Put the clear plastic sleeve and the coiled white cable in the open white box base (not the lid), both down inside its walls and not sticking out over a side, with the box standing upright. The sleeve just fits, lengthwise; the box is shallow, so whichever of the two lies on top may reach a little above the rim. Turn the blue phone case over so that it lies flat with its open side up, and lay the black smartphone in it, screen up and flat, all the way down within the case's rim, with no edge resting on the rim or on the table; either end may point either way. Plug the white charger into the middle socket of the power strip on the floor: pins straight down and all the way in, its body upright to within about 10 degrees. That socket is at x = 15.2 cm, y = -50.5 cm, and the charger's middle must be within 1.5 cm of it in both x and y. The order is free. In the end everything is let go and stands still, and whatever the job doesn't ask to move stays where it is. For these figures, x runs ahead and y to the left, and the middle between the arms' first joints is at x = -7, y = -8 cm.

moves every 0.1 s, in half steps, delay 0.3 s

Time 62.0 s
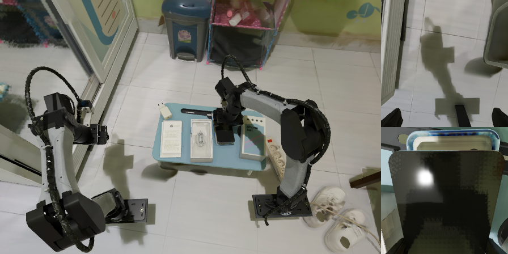C561 R535702365489599506599511507077 L412671336499595532600500502090

R495536510
R496534508
R496532506
R498532504
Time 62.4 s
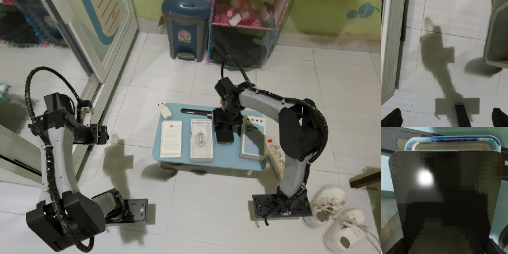C561 R535703366489599506599510506077 L412671336499595532600500502090

R498528502
R498528500
R498528500
R498528500
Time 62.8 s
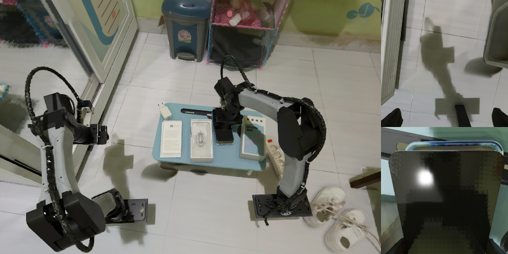C561 R535704367489599506599511506077 L412671336499595532600500502090

R498524498
R500514498
hold
hold
hold
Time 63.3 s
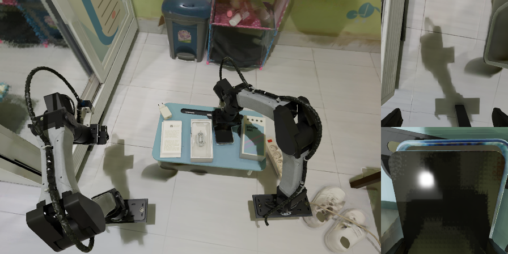C561 R534707367490599504599510506077 L412671336499595532600500502090

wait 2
R506500500
R510500503500502500490
R512500503
R512500503500504500490
R508500503
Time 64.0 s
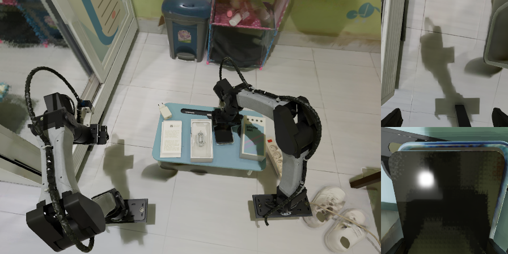C561 R535707367489599505599510506077 L412671336499595532600500502090

R508500501
R506500500
R506500498
R504500498
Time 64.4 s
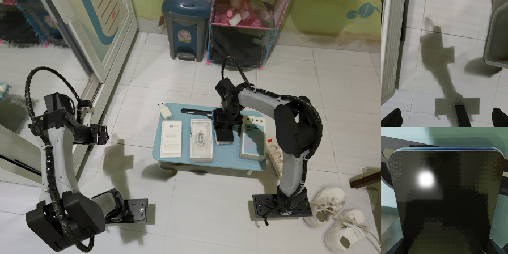C561 R536707368489599505599510505077 L412671336499595532600500502090

R504500498
R504500498
R502500498
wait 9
R502500498500502500514
R502500498500502500508
R500498500
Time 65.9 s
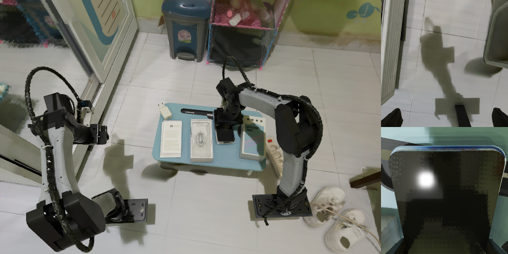C561 R537708368489599505599510504077 L412671336499595532600500502090

hold
hold
hold
hold
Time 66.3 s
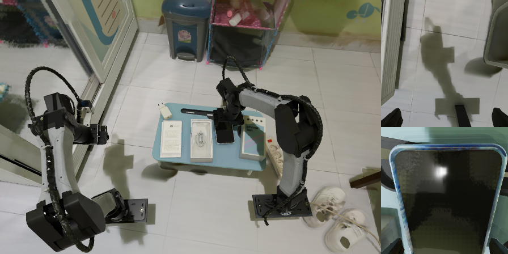C561 R537708368490599504599510504085 L412671336499595532600500502090

R500450500
R500402500
R484366505506498502500
R470354504512496503500
R448408497516490501500
R431464490518486497500
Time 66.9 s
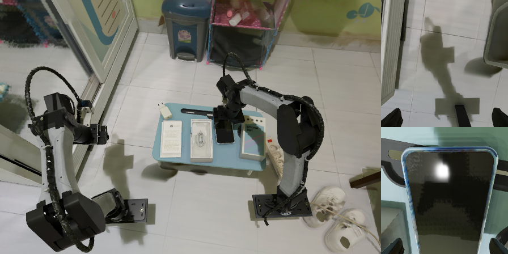C561 R536697370488599507599511504085 L412671336499595532600500502090

R426504491518486495500
R421512507526486498482
R420514523532488500482
R422516527534490500490
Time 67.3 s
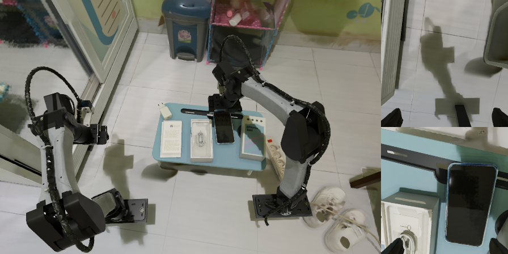C561 R526685370484597516598514513085 L412671336499595532600500502090

R414514531536488502500
R410518532536488502500
R414522535534488500500
R412528534536488500500
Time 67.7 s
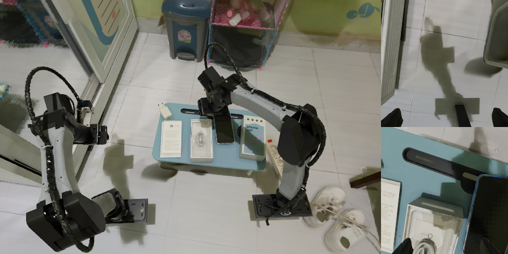C561 R515685371482594527597513521067 L412671336499595532600500502090

R408530534538488500500
R410526532538486500500
R410534532538486500500
R412544532538486500500
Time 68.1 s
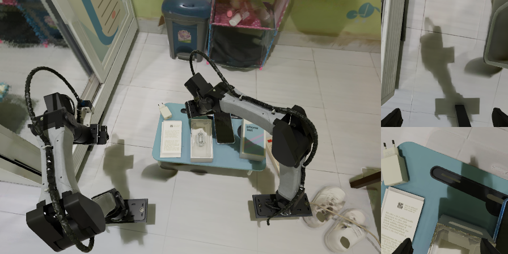C561 R502686373477589540595512530067 L412671336499595532600500502090

R416550533536486500500
R434542526530490500500
R444540525526492500500
R454536523524494500500
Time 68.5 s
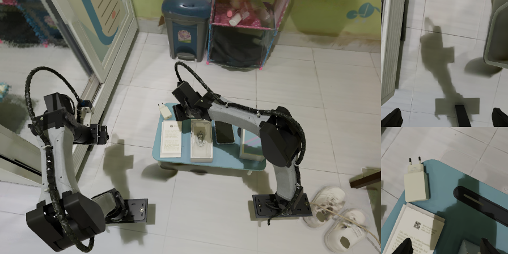C561 R488690376471580553592507540067 L412671336499595532600500502090

R457540521522494499500
R461546514518494499500
R465544510516494497500
R469538508514496497500
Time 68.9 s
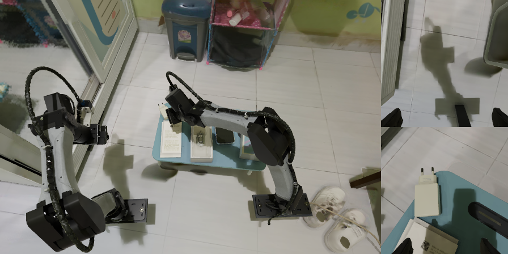C561 R481694378468574559590505543067 L412671336499595532600500502090

R473534508512496497500
R475532508512496499500
R476532506512496499500
R476534506512496497500
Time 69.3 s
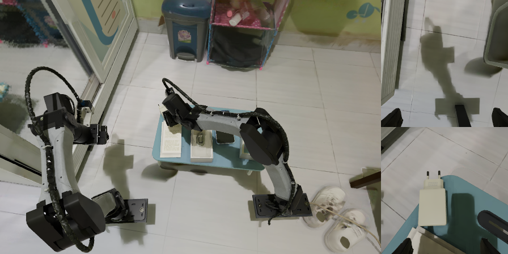C561 R478697379466572561589503545067 L412671336499595532600500502090

R480534503508496497500
R484532501506498494500
R488528501506498496500
R490524503506500496500
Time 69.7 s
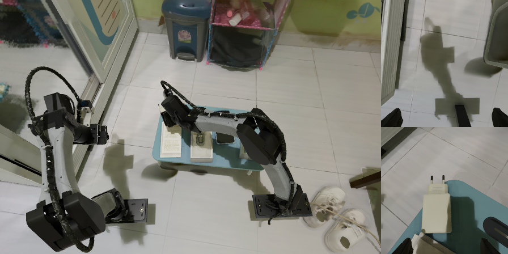C561 R476698380464569563588503547067 L412671336499595532600500502090

R490524501506500496500
R492526501504500496500
R492524499
R496514500
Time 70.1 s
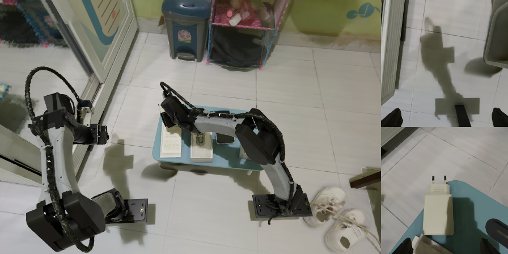C561 R475699380464568564588502547067 L412671336499595532600500502090

hold
R498496502
hold
hold
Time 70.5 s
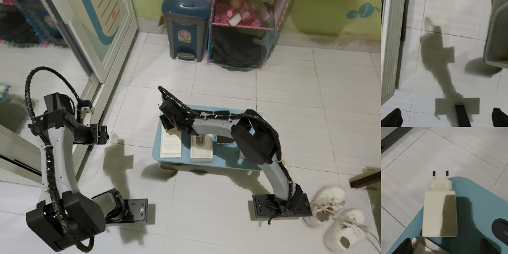C561 R475703380465568564588500547067 L412671336499595532600500502090

hold
R492512507
R487520515
R483524519
R483518521
R483508521502498502500
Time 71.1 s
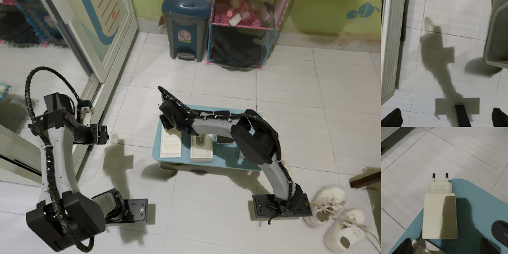C561 R474703380466568565588500547067 L412671336499595532600500502090

R483500521
R483500519
R485500515
R489502515
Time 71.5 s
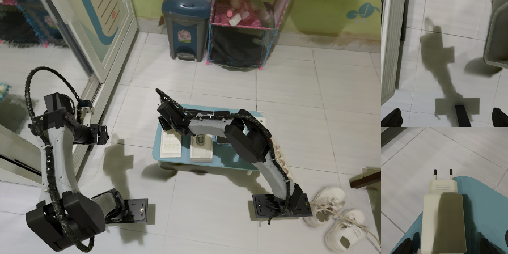C561 R472708382466569564588498548067 L412671336499595532600500502090

R489502517
R489500517
R491498517
R497496514
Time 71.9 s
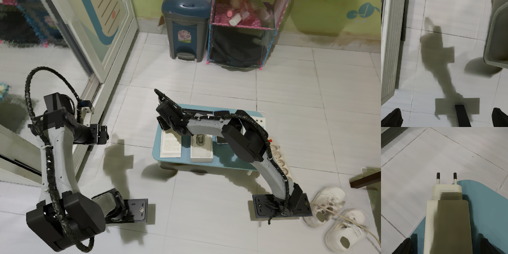C561 R470710383466568565588498548067 L412671336499595532600500502090

R497494512
R499492512
R499492512
R499492512
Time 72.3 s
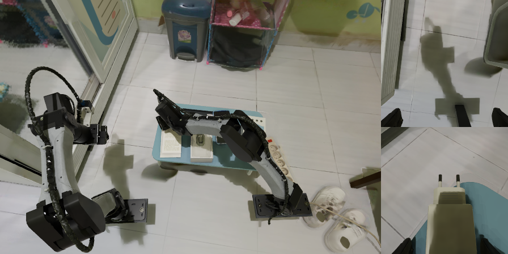C561 R469710384466568565587498548067 L412671336499595532600500502090

R499494510
R498498506
hold
R496502498
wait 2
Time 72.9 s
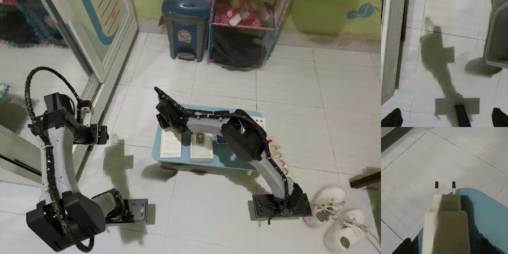C561 R470709385465567565588499548067 L412671336499595532600500502090

hold
hold
R500502498500500500460
R502502498500500500460
R502502498500500500477
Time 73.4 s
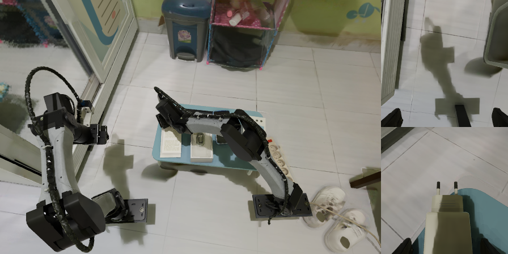C561 R469709385464568565587500548067 L412671336499595532600500502090

R502502498500500500486
R502502498500500500486
R502502498500500500486
R504474496498502500490
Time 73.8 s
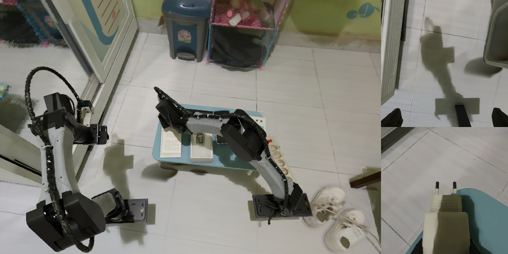C561 R469709385464568565587500549040 L412671336499595532600500502090

R506446494496504502490
R523402489490508503490
R539362484484514507490
R561356484481520513490
R575364489481524517490
R589396488479526517490
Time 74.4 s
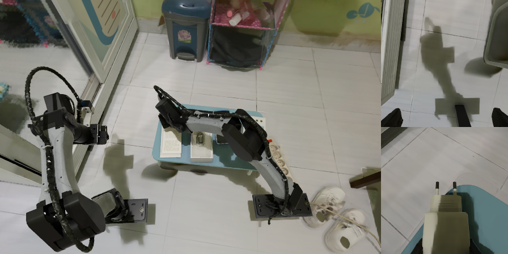C561 R471708384467571562588499548040 L412671336499595532600500502090

R575444485479520511490
R578468477477520509490
R578468473475520510490
R588456472475522512490
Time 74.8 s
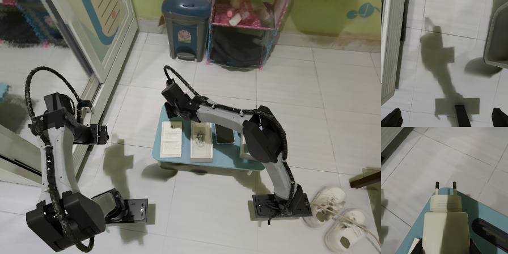C561 R482689383469574559592509537040 L412671336499595532600500502090

R569442482483520513490
R571436484483520515490
R574444479481520515490
R588454470475522512490
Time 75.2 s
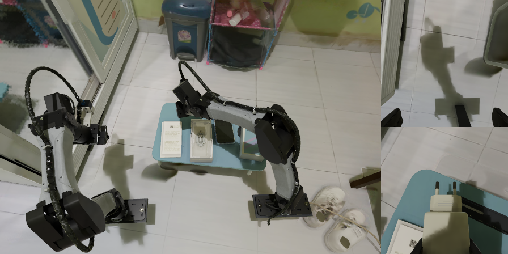C561 R492690380473580553595514528040 L412671336499595532600500502090

R574458475481520511490
R574458475481518511490
R576460469479518513490
R588460466477520513490
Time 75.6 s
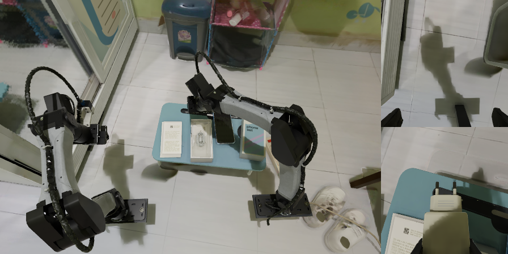C561 R504685379474584548596521517040 L412671336499595532600500502090

R574462471481518511490
R570462468481518511490
R573470463479516511490
R587474457477518511490
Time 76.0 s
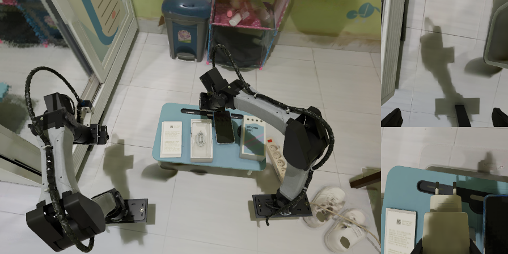C561 R517681377475587542596526503040 L412671336499595532600500502090

R574474465481516509490
R571472462483516509490
R571476458481514511490
R585480453477516511490
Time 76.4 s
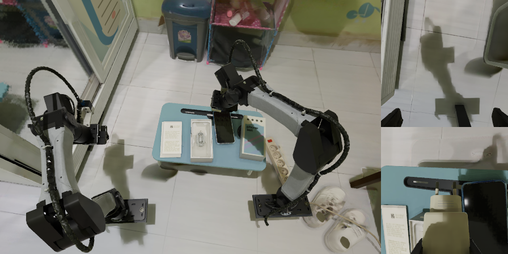C561 R529679375475590536595529492040 L412671336499595532600500502090

R569480460481514509490
R567482456483512509490
R567486450481510509490
R580488445479512511490
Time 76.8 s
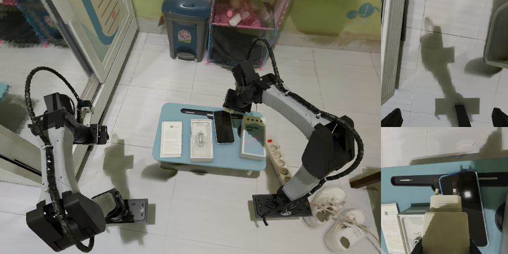C561 R539678372475592531593532482040 L412671336499595532600500502090

R565484456486510507490
R561486454486508507490
R563488450483506509490
R576490447479508511490
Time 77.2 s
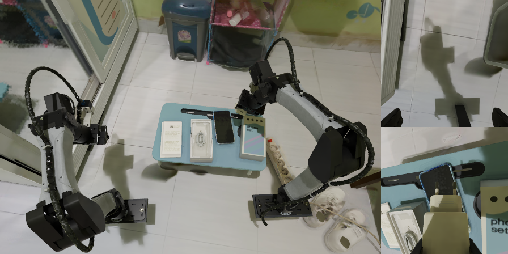C561 R551677369474593526590533471040 L412671336499595532600500502090

R563488452483508509490
R555486449483506509490
R558488446481504509490
R570488442479508511490
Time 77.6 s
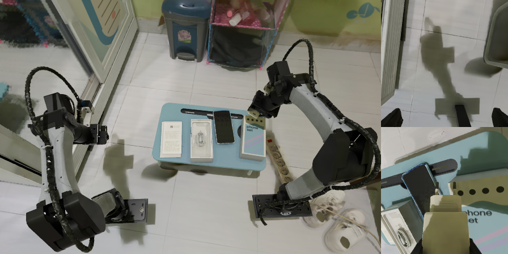C561 R565677365473594521585533460040 L412671336499595532600500502090

R557486450483506509490
R551486449483504509490
R553484449483504511490
R565484448481508513490
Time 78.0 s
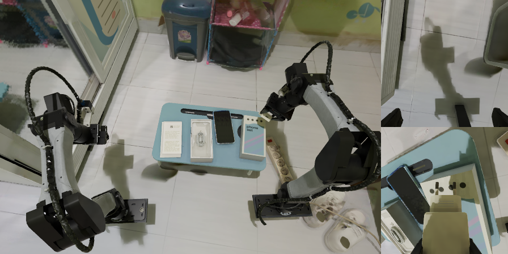C561 R575678361471595516582533452040 L412671336499595532600500502090

R551484457483506511490
R547488457481504511490
R549490453479504513490
R561490450477508515490
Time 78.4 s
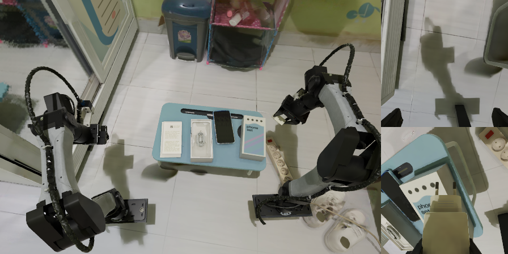C561 R589677357470595512576532443040 L412671336499595532600500502090

R549490455481506513490
R541500455479506515490
R541508453475508516490
R553514449471514516490
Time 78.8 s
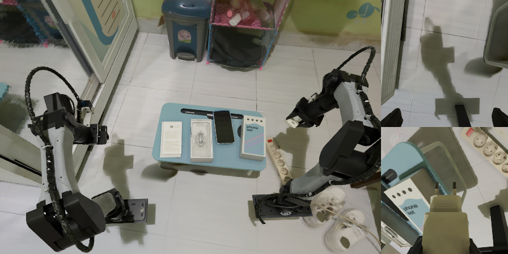C561 R599678354467594507572530437040 L412671336499595532600500502090

R547532451469518518490
R535544452467518516490
R519546457467516516490
R505556460467516516490
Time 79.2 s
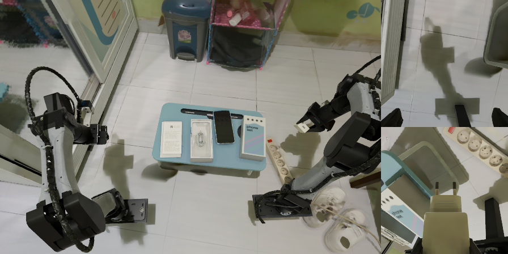C561 R609682350463593501565527429040 L412671336499595532600500502090

R496568464467518514490
R490576465467522514490
R492552473473518510490
R492552475475520510490
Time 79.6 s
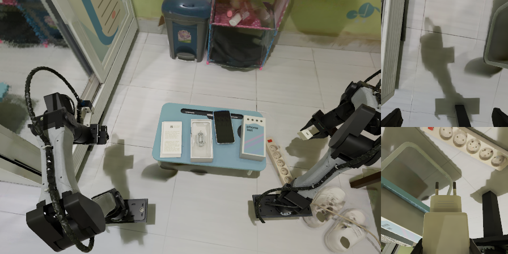C561 R614693346456589492556521420040 L412671336499595532600500502090

R489556477473522510490
R484572473469524512490
R484558475471520512490
R483556477473520512490
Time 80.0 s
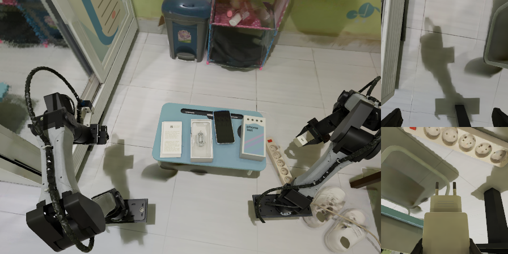C561 R614703345453587488550515415040 L412671336499595532600500502090

R485556479473522512490
R483566477469524514490
R482552475471522514490
R479542477475520512490
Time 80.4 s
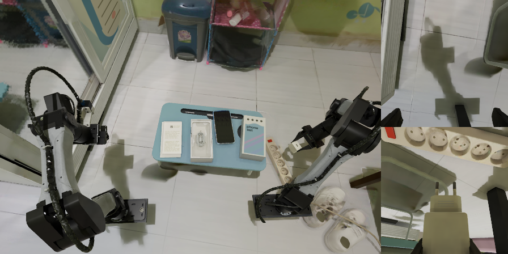C561 R614717344449584483541507409040 L412671336499595532600500502090

R481528481479520511490
R481524481479518513490
R479522479477516515490
R479514481479514515490
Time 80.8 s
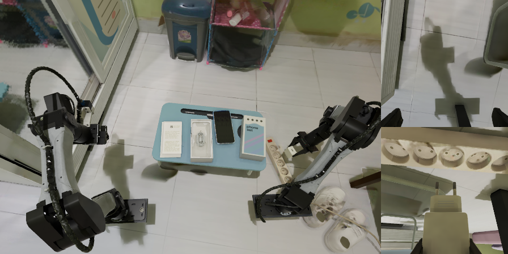C561 R614728343445581480534500406040 L412671336499595532600500502090

R483504485483514513490
R485498487485512511490
R485496485485512511490
R483498485483512511490
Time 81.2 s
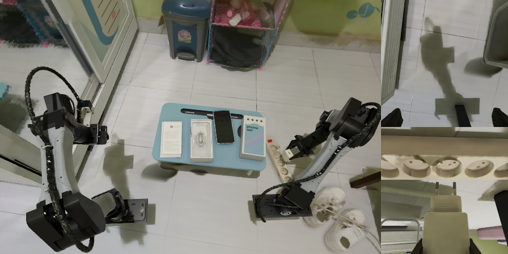C561 R613734342443579478530496405040 L412671336499595532600500502090

R481498483483512513490
R481494483483510513490
R483486483485508511490
R483482483487508511490
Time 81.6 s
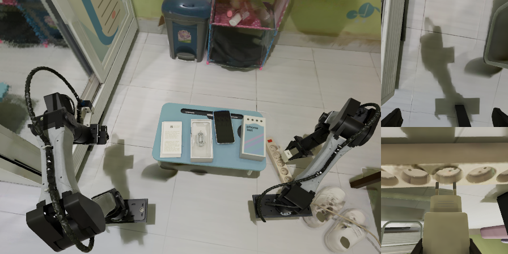C561 R613737342442578479527494404040 L412671336499595532600500502090

R483478485487506511490
R483478483487506511490
R483478483487506511490
R481478481487506511490
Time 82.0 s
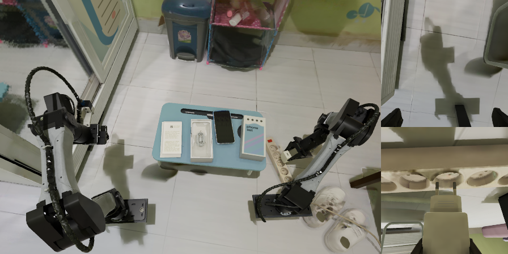C561 R613738342441578479526493404040 L412671336499595532600500502090

R483480481487504511490
R487484485489502509490
R491488489494500506490
R494494494
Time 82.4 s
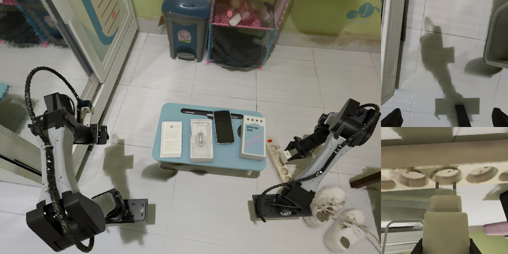C561 R612737341439576478524491403040 L412671336499595532600500502090

R496498496
hold
hold
hold
